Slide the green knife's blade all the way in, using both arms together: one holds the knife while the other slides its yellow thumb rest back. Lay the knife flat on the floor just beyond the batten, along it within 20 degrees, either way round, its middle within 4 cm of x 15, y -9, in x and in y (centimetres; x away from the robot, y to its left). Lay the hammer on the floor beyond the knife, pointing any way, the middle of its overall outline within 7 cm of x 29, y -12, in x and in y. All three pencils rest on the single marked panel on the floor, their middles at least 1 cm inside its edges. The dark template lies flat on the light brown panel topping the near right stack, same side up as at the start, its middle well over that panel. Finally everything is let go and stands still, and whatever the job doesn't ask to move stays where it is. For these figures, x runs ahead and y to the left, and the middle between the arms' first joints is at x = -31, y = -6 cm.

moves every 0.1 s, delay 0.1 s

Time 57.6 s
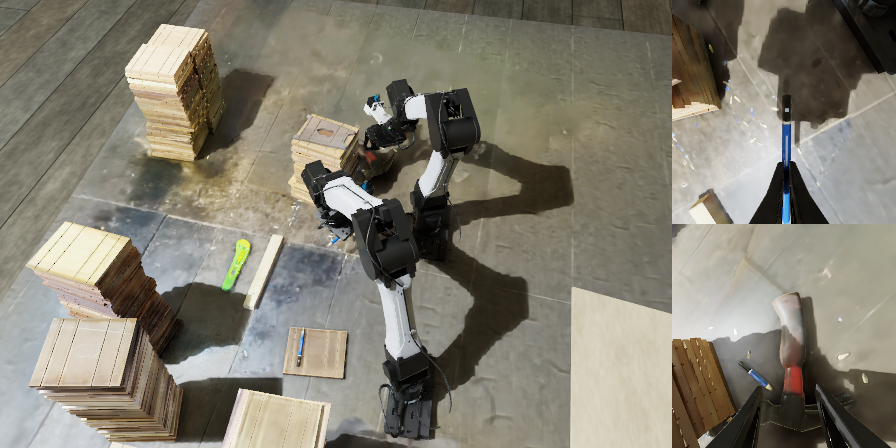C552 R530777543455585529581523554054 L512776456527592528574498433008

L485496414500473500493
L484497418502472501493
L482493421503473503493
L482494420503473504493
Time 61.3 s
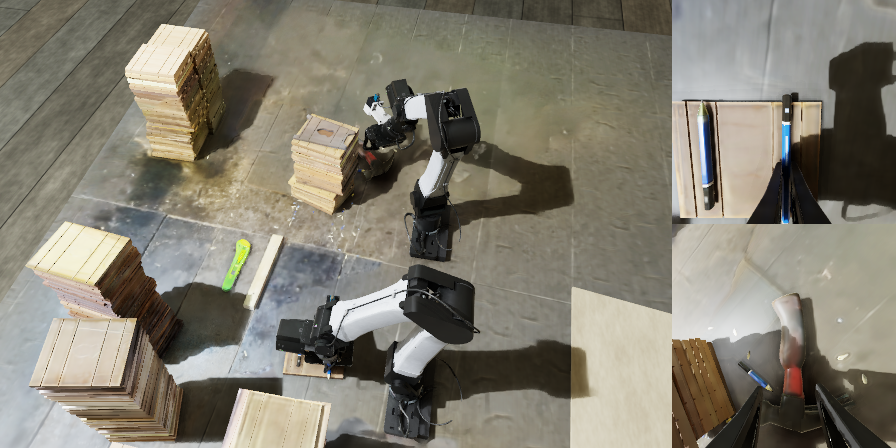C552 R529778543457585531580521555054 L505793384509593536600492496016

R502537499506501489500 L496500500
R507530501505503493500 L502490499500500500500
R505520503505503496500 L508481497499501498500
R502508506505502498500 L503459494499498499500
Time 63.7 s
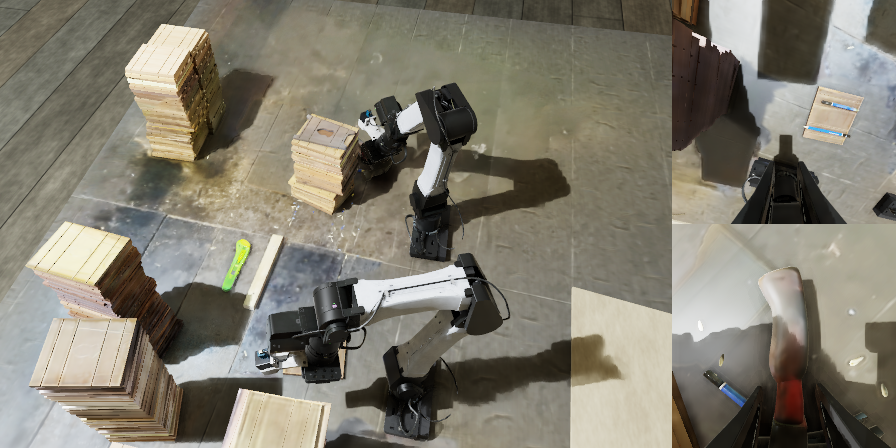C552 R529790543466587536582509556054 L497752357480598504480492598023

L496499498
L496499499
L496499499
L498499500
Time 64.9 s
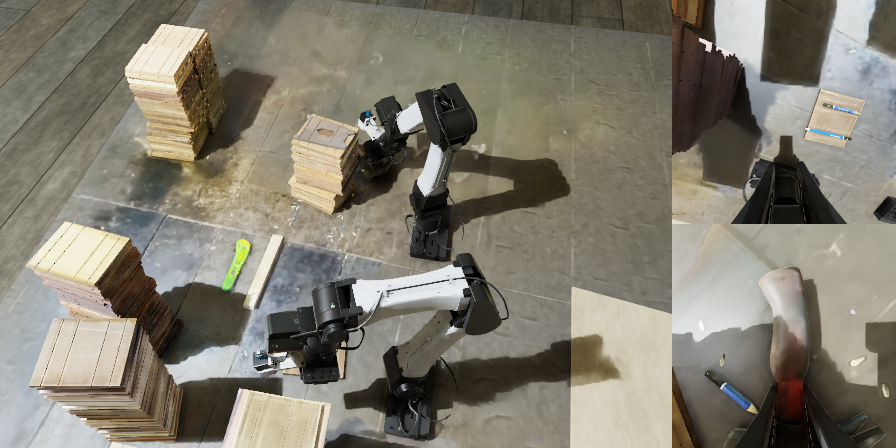C552 R528790542466587536582509556027 L496752356480598503479493598023

R500500500500500500474
R502494497499500499490
R505488495498500499490
R509474494496500498490
R511461494494499498490
R503435512497497499490
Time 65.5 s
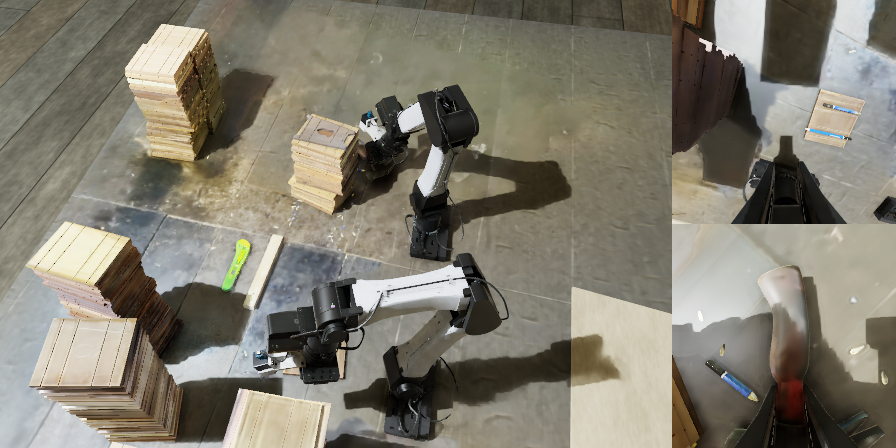C552 R531789539468590531583510555027 L496752356480598503479493598023

R493414528500495501490
R477416540503489504490
R469430542503484504490
R467458530497482502490
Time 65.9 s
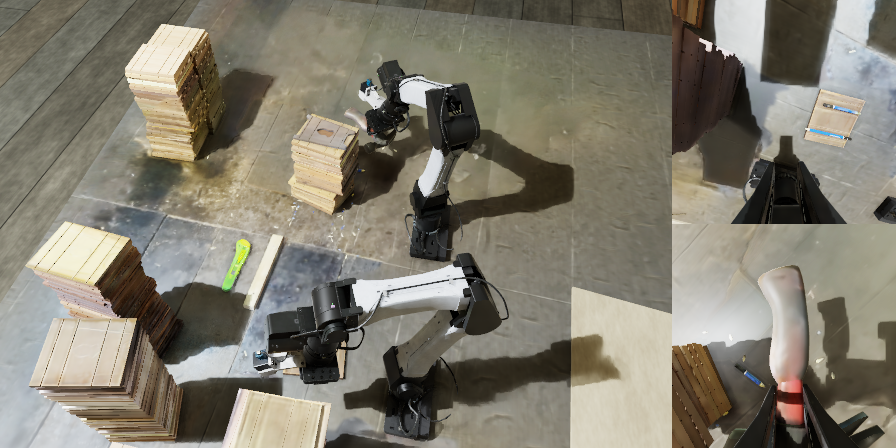C552 R528766550467589532580509559027 L496752356480598503479493598023

R467472520494481501490
R457468523496479502490
R445460530499476504490
R435455533502475506490
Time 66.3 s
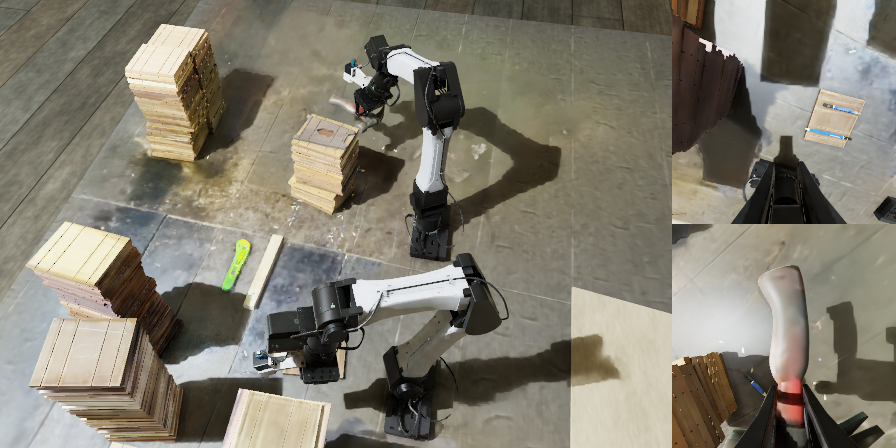C552 R519759561465592519570512571027 L496752356480598503479493598023

R433456528502475506490
R430461514503476506490
R427465505504477507490
R422469486506482508490
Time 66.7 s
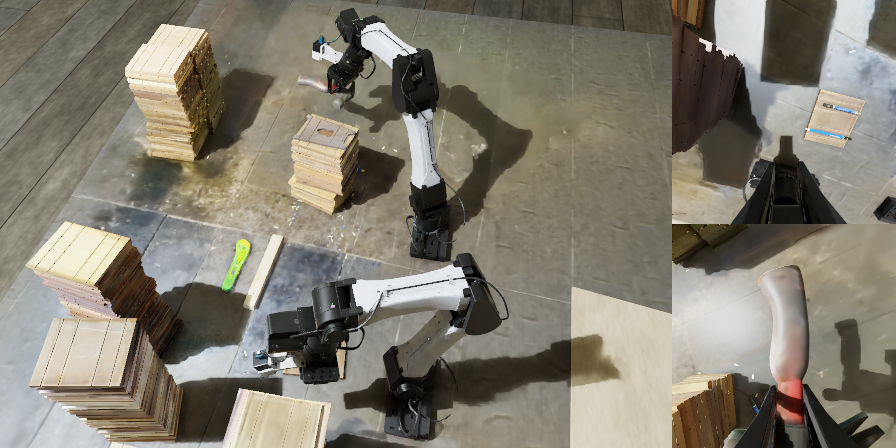C552 R498750573459590514551510585027 L496752356480598503479493598023

R417469474507486509490
R420473457506490509490
R423474451506494509490
R433483446504498508490
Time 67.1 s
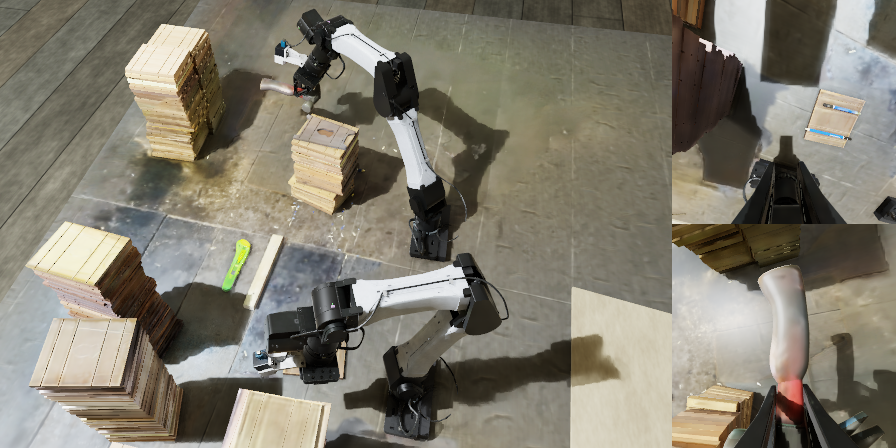C552 R473747562453588508534509594027 L496752356480598503479493598023

R442490443504501507490
R450495438503502506490
R453489437504502508490
R451479437506502510490
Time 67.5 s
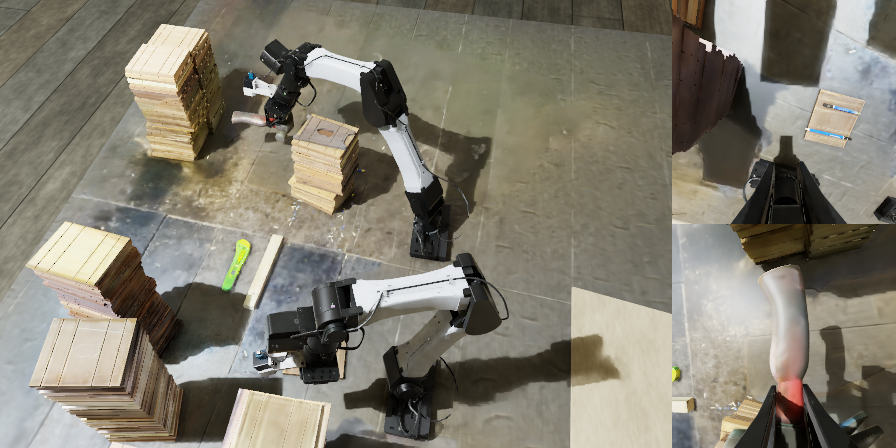C552 R456758539458591502528511595027 L496752356480598503479493598023

R450475438506502512490
R449474438506502512490
R451477436504502511490
R451482436503502509490
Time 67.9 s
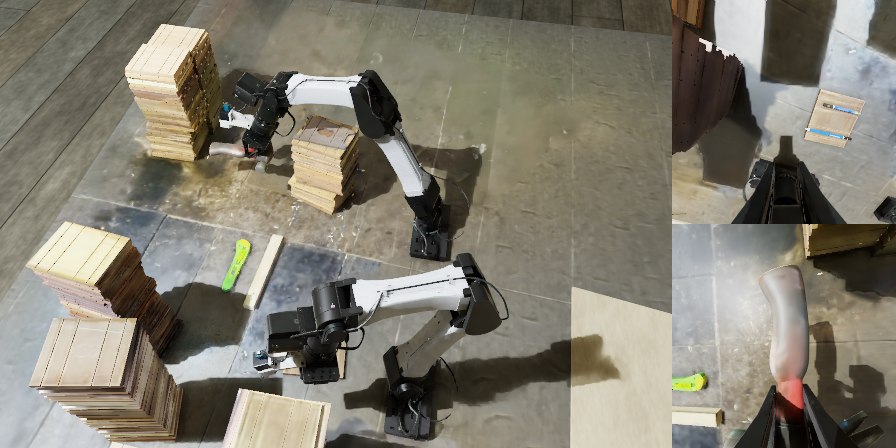C552 R443762515458591501523509597027 L496752356480598503479493598023

R451489436502502508490
R449494437502502506490
R450496436502502505490
R450495436502502506490
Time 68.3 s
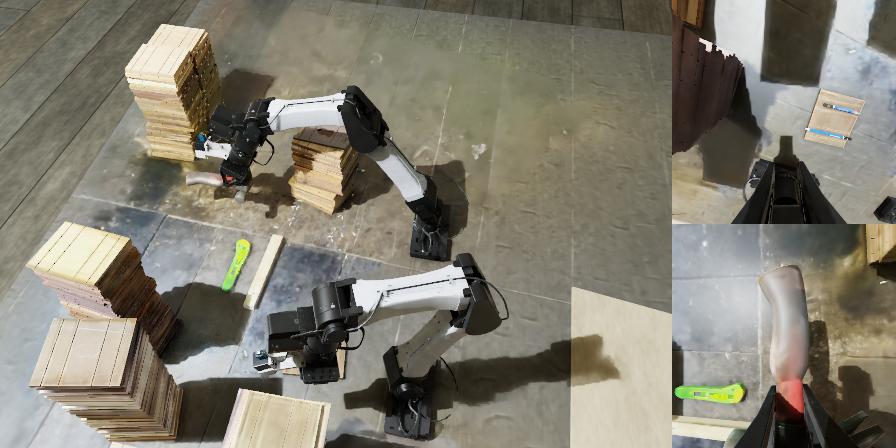C552 R430766490459591500518508598027 L496752356480598503479493598023

R451493436502502506490
R449500441501503512490
R446508447500503517490
R463522469500504513490
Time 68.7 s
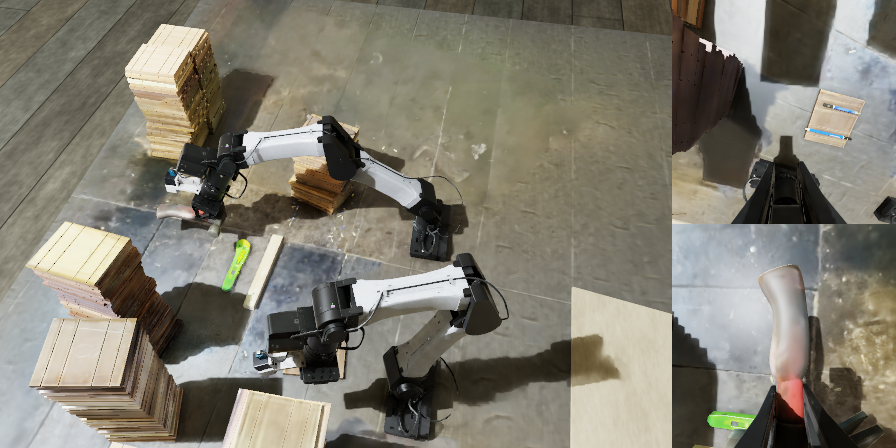C552 R416772467456590499514508599027 L496752356480598503479493598023

R471528488500505511490
R477514500500505511490
R480502508500505511490
R481493507500504511490
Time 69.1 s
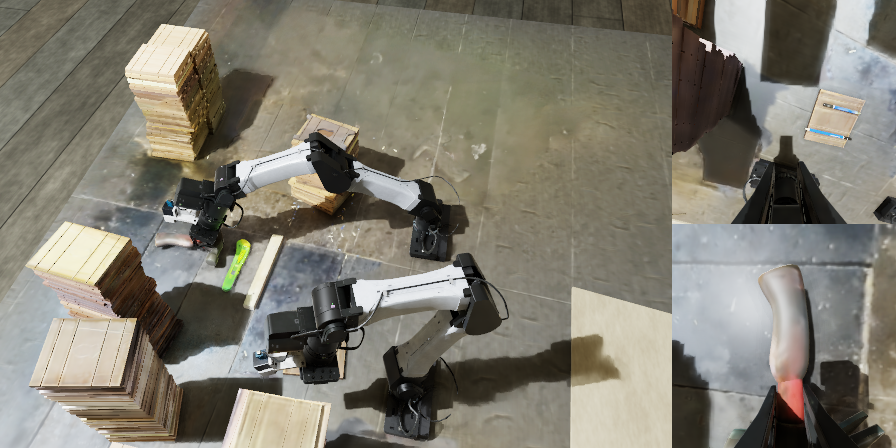C552 R414788460457590499514508599027 L496752356480598503479493598023

R484490506500504511490
R489493505500503509490
R493495506500503506490
R492495505499503505490
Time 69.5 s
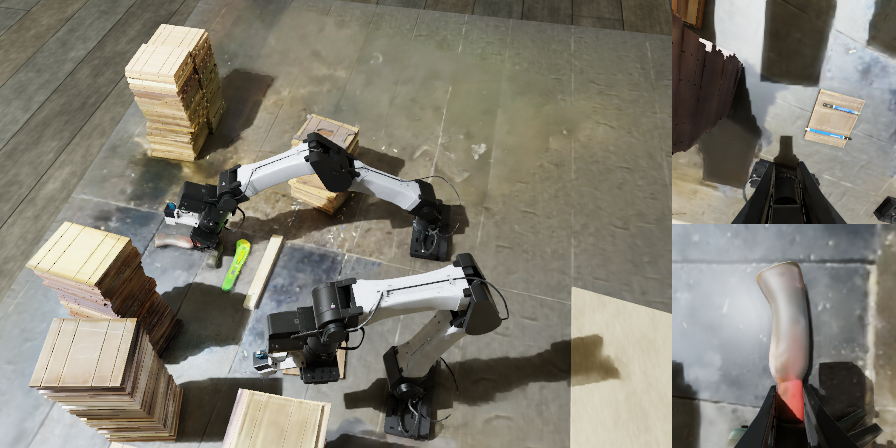C552 R413790460454589500514507599027 L496752356480598503479493598023

R492495505499503504490
R492495505499503504490
R492495505499503504490
R492495506499503504490
R492495505499503504490
R493495505499503504490
R493496505499502504490
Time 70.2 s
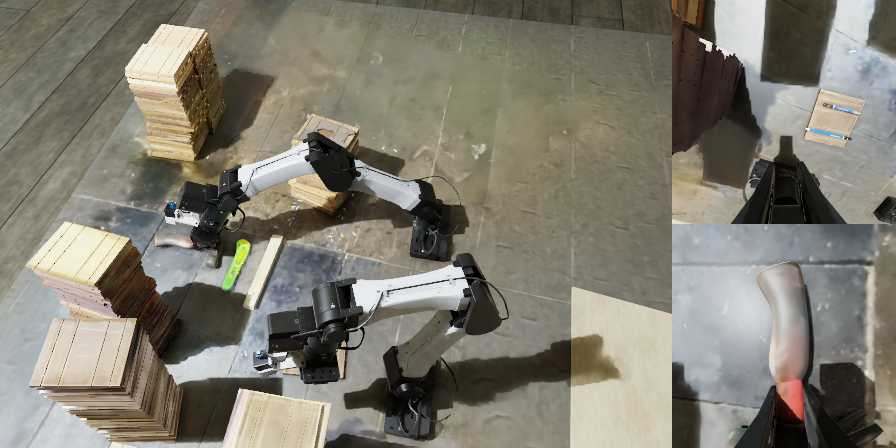C552 R413790460453588500515508598027 L496752356480598503479493598023

R494496504500501504490
R494496504500501503490
R494496504500500503490
R494496504
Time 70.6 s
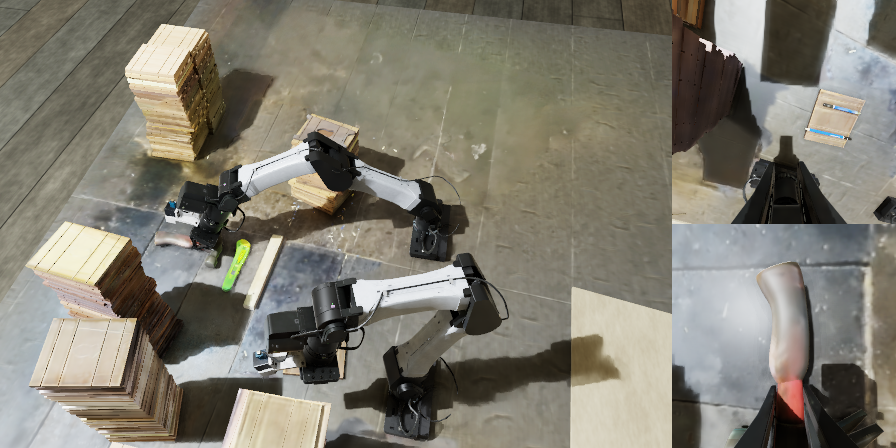C552 R412790460453588501517508598027 L496752356480598503479493598023

R495496504
R495496504
R495497504
R495496504
R495497503
R495497503
R495497504
R495496504500500503528
R495496503500500503528
R496496503500500502524
R504499496
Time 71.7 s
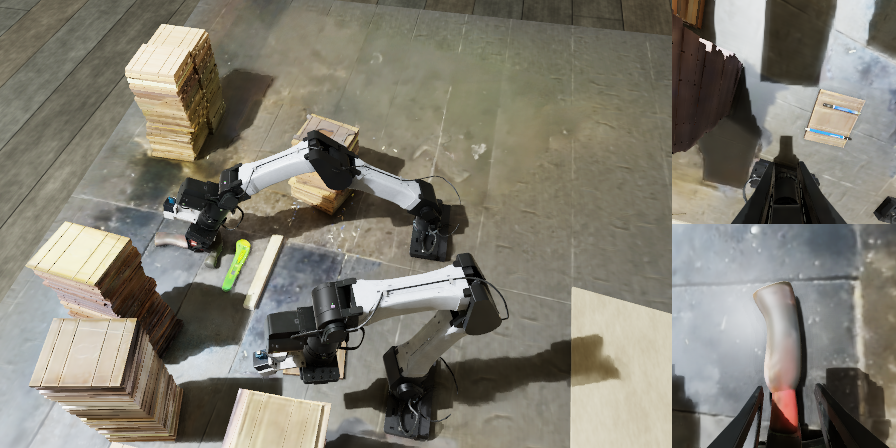C552 R409789464448585501519510598053 L496752356480598503479493598023

R508502491501498496500
R508502491502498496500
R508502492502498496500
R511488495501498495500
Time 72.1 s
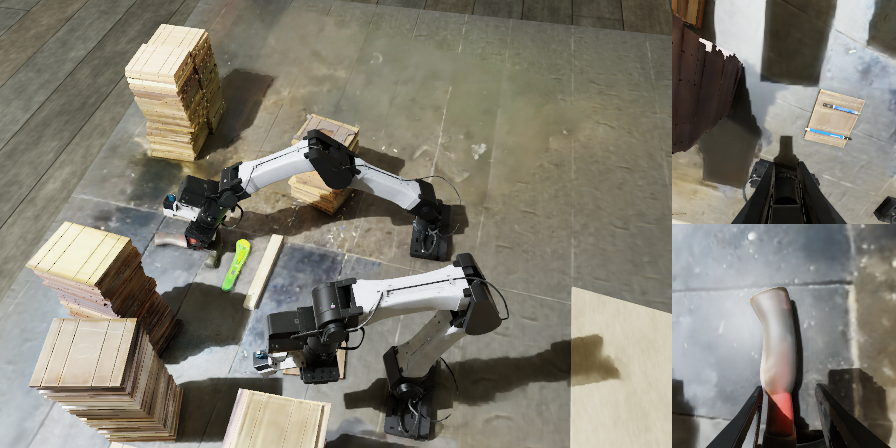C552 R410789463448586500518510598054 L496752356480598503479493598023

R512473500501499495500
R505432511500500502500
R498395518499500510500
R509393539499499512500
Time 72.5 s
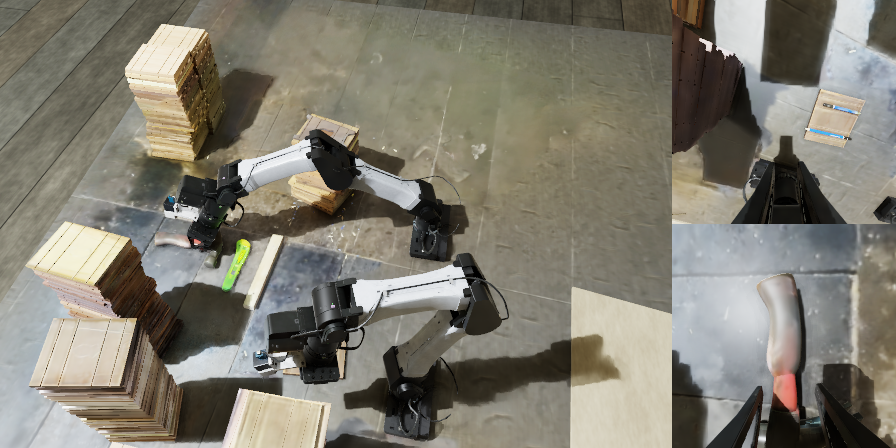C552 R413784462453588501517508598054 L496752356480598503479493598023

R522407558499499511500
R539443575499498504495
R545475579499497499495
R545491573498495497494
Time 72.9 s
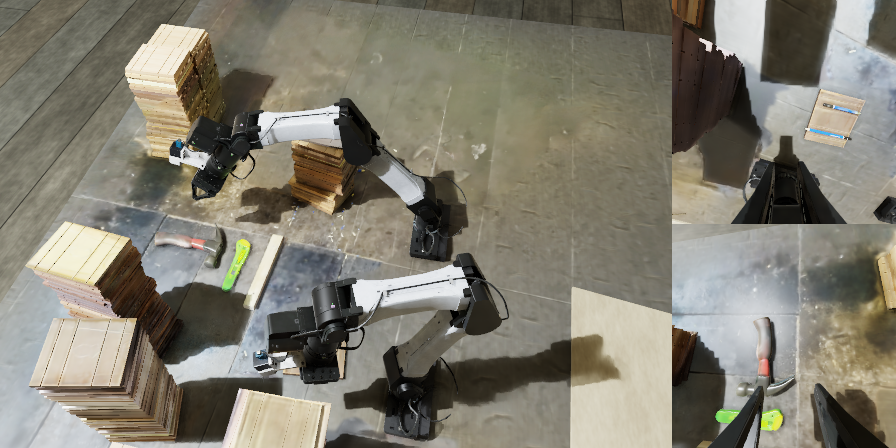C552 R419755481444583502517509598051 L496752356480598503479493598023

R544490566498493498500
R542479562497492501495
R543471562497491503500
R544468562497491504495
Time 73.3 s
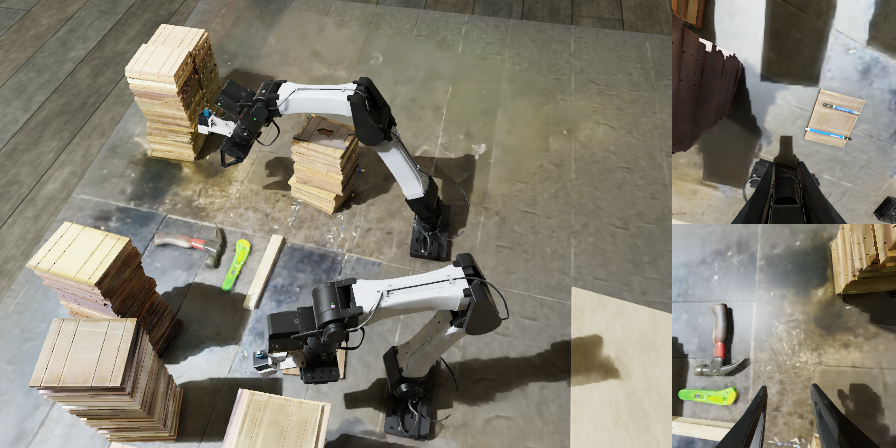C552 R433753507447585501517510598044 L496752356480598503479493598023

R545469561496491504500
R547468559497491505500
R548464557498490507500
R555464552500490509494
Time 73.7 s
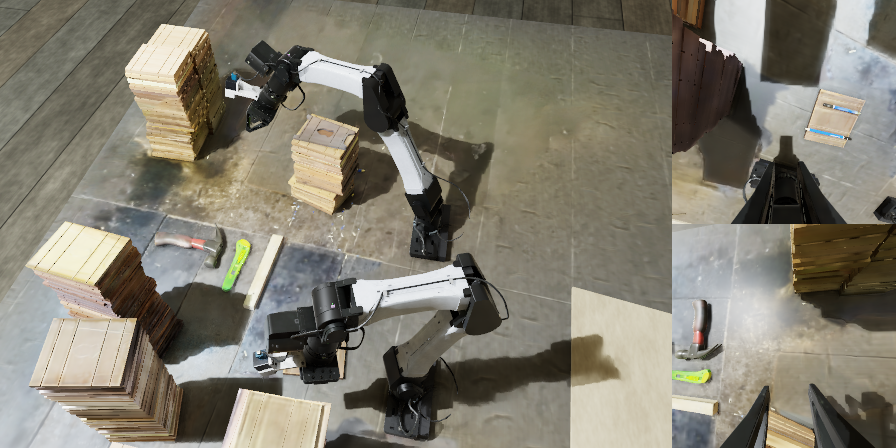C552 R448745531445584499515511598040 L496752356480598503479493598023

R560465547501490510494
R568475534502490510494
R572483525503490510500
R574503506502490508500
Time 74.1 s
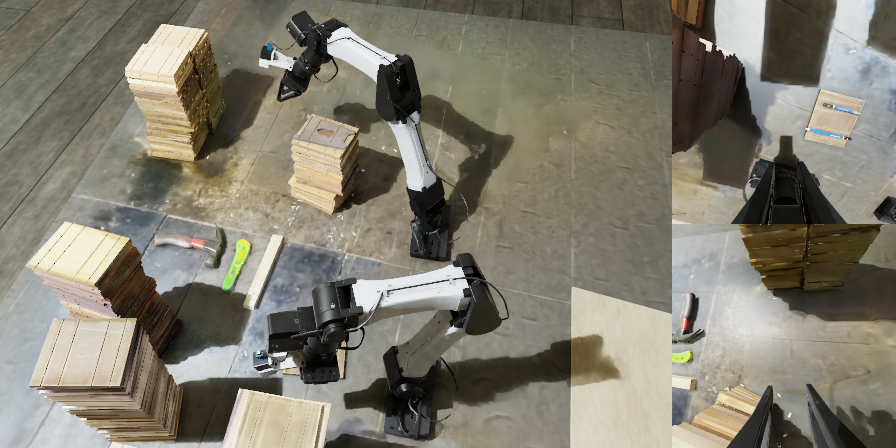C552 R469739551440580499512510599033 L496752356480598503479493598023

R573519495501491506500
R568536481500491506494
R563541475501492506494
R556546470502493507494
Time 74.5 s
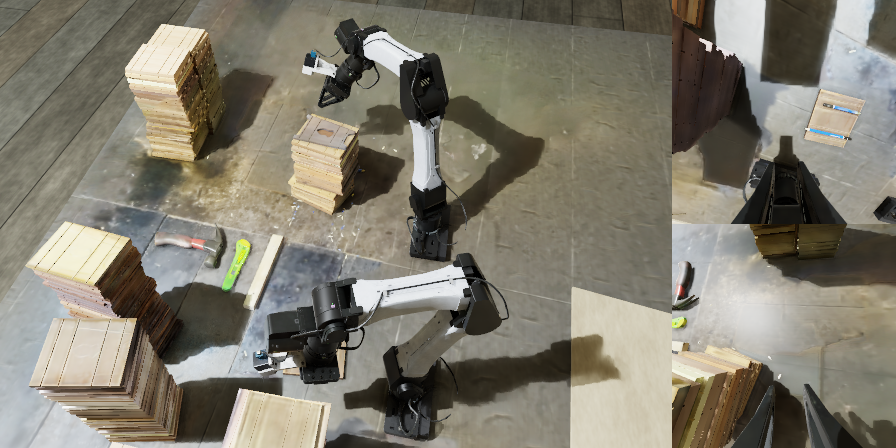C552 R496748550441580496509512599028 L496752356480598503479493598023

R552547469503493508500
R543553466502494508500
R536558463500495507500
R520548468500496506500
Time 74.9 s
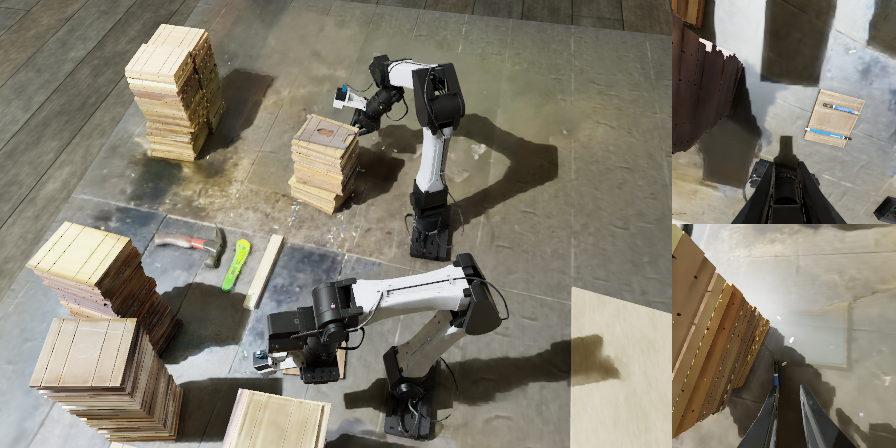C552 R516768539440580492506515599024 L496752356480598503479493598023

R508536475500497506500
R498514490502498507500
R495503497502499507500
R494496499501499507500
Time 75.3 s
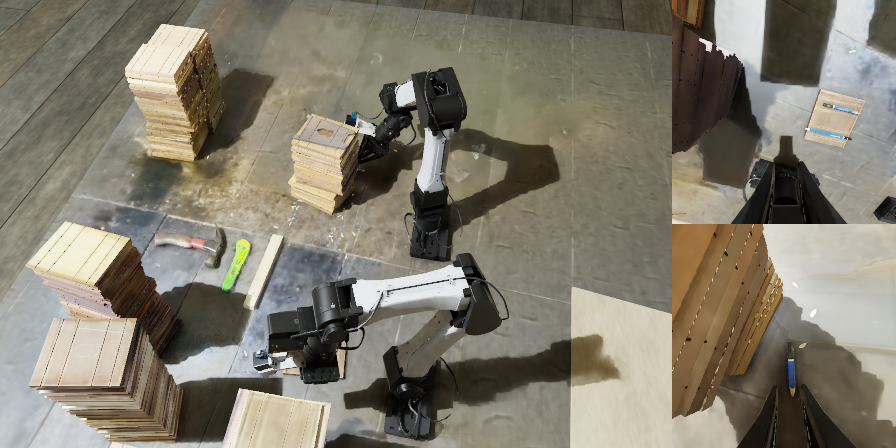C552 R521781531441580489503516599024 L496752356480598503479493598023

R496496496499500506500
R497497494497500505500
R497497493497500505500
R497498493497500504500
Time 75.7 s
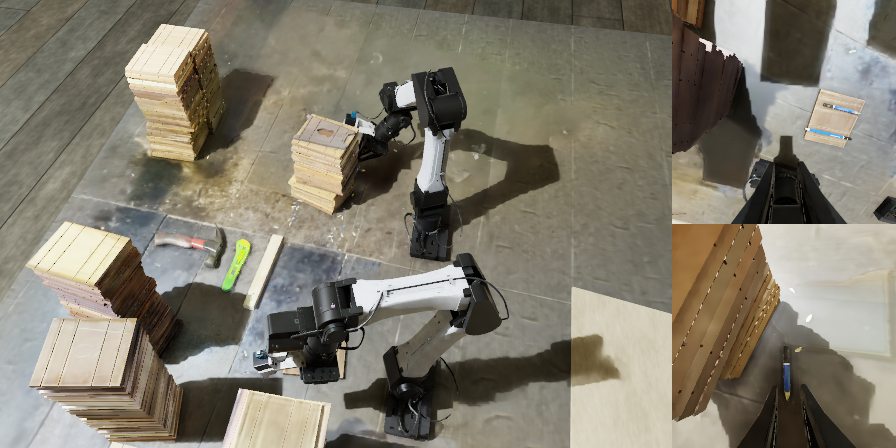C552 R520780532439578491502513599024 L496752356480598503479493598023

R499499494497500503500
R500498497
hold
hold
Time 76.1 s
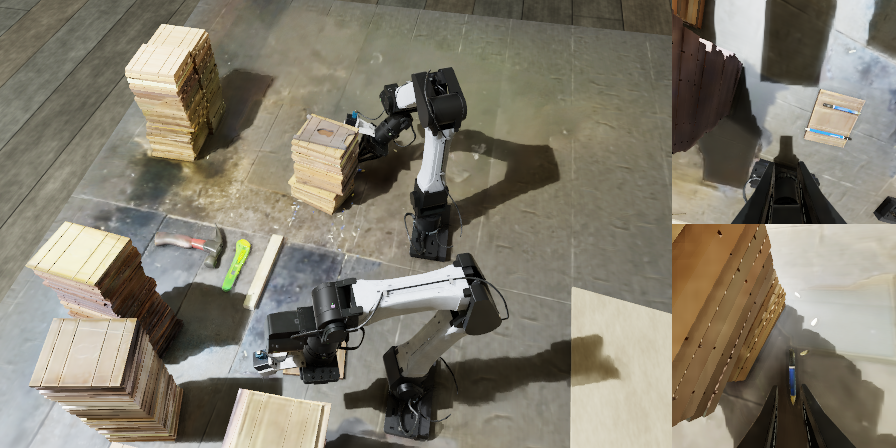C552 R519780531436576489501515599024 L496752356480598503479493598023

hold
hold
hold
hold
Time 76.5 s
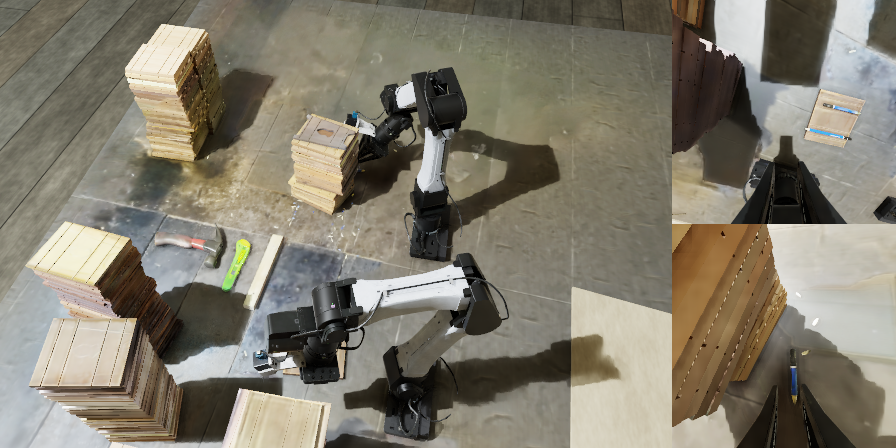C552 R519780530436576488501516599024 L496752356480598503479493598023

hold
hold
R500510503503501499500
R499519505505501499500
R500528503505501499500
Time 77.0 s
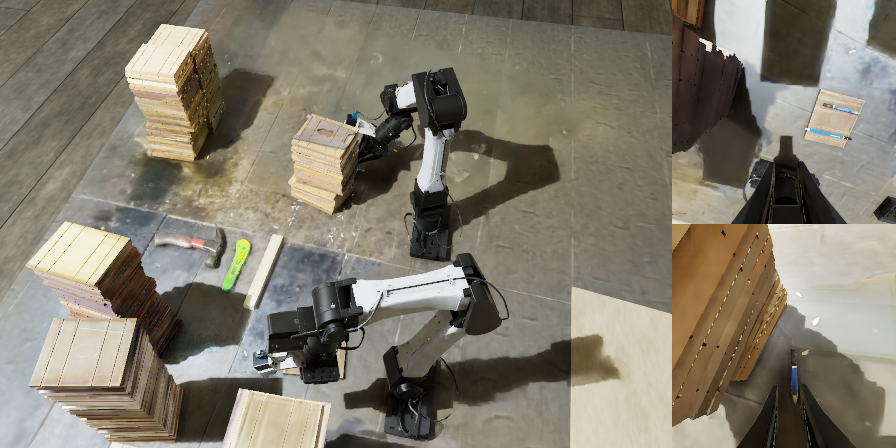C552 R519781530436576489501516599024 L496752356480598503479493598023

R501533503504501498500
R501530504502501498500
R501525504
R501516505
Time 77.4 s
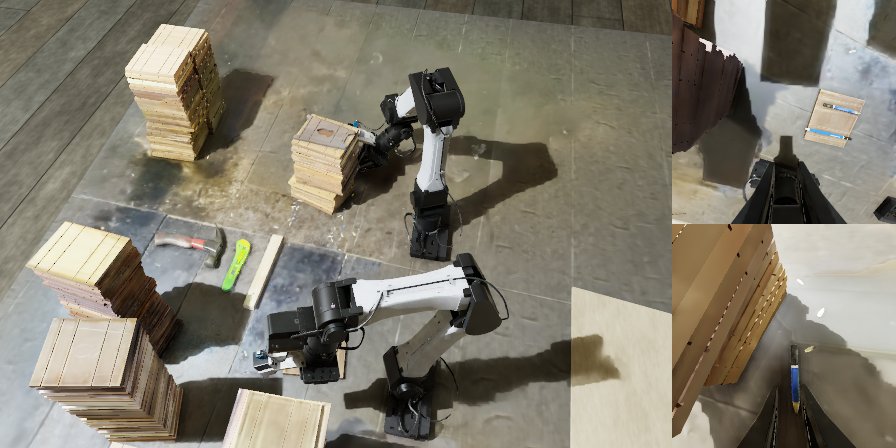C552 R519788529435576491501514599024 L496752356480598503479493598023

R501512504
R501511502
R501510501
R502510500499501497500
